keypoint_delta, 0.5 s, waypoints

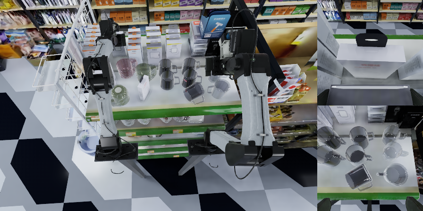R 239 531 461, -4 77 64, 100 1 6, 92. L -272 705 831, -5 62 79, 100 0 7, 91. Camera 827, -1 88 47, 100 1 0

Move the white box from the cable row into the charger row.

R500500500496500500504500500 L499511499505500500496500499
